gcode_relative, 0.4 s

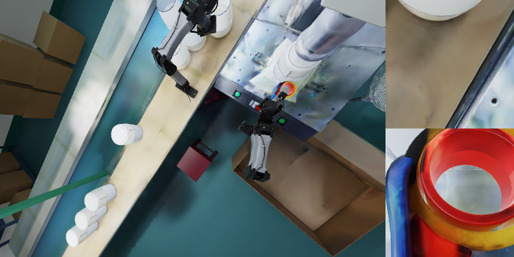R 222 -261 111, 80 2 -60, 1 -100 -2, 54. L 335 258 233, 33 4 -94, 52 -84 15, 47. Camera -49 -142 968, -18 22 -96, 55 -79 -28

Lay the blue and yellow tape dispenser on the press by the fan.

T1 G91 G1 X11.9 Y-55.1 Z-1.0 A0.4 B0.1 C-9.0 S13.0
T2 G91 G1 X-27.4 Y50.8 Z9.9 A1.5 B-2.7 C3.0 S46.0
